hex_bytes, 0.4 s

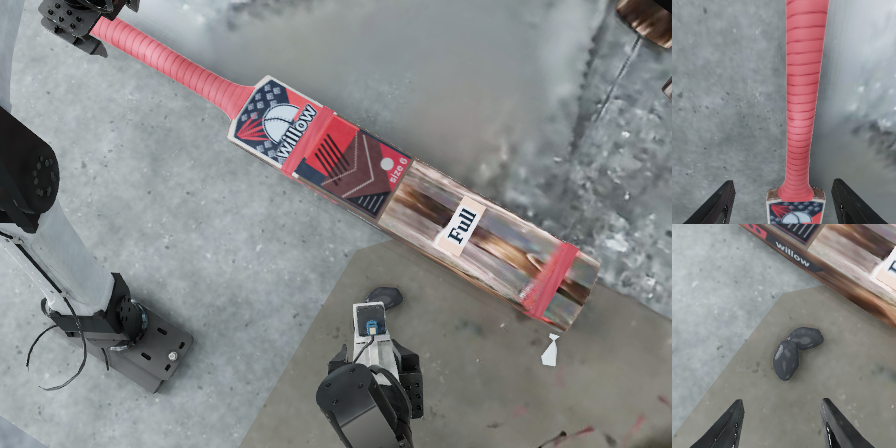R 42 724 -35, -5 83 55, 100 -1 9, 58. L -285 674 376, 0 100 1, 51 0 86, 71. Camera 841, 0 99 17, 100 0 0

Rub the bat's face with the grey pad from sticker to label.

8087FE7FB7FE8098006018068067FF7FD7F980C40B
